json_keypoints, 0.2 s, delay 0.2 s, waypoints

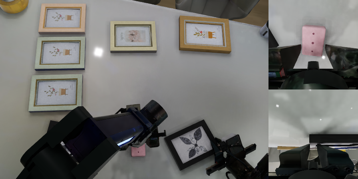R 289 -305 22, 73 38 -57, -45 89 1, 16. L 282 -55 23, 0 -9 -100, -12 99 -8, 53. Camera 153 -13 846, 35 -3 -94, 2 -100 4
{"right": {"points": [200.7, -350.1, 90.2, 296.7, -321.2, 21.9, 280.4, -289.0, 22.1]}, "left": {"points": [282.0, -44.9, 142.1, 277.3, -19.3, 19.5, 286.2, -91.0, 25.6]}}

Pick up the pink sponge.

{"right": {"points": [201.4, -350.0, 91.3, 293.1, -314.0, 22.0, 284.0, -296.2, 22.1]}, "left": {"points": [283.3, -44.2, 142.3, 281.2, -33.4, 20.8, 286.9, -76.8, 24.8]}}
